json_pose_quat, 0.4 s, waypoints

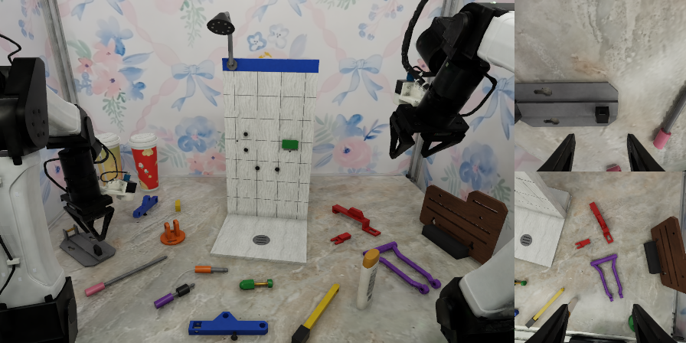R 250 -289 278, 47 5 -88, 10 -99 0, 60. L 302 368 71, 0 -1 -100, -62 -79 1, 49. Camera -317 18 484, 92 -2 -40, -2 -100 1
{"right": {"position": [0.250, -0.289, 0.278], "rotation": [0.013, -0.969, -0.050, -0.241], "gripper": 0.060}, "left": {"position": [0.302, 0.368, 0.071], "rotation": [0.005, 0.945, -0.326, 0.001], "gripper": 0.049}}

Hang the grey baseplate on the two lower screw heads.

{"right": {"rotation": [0.013, -0.969, -0.050, -0.242]}, "left": {"position": [0.299, 0.370, 0.032], "rotation": [0.005, 0.946, -0.325, 0.001], "gripper": 0.048}}
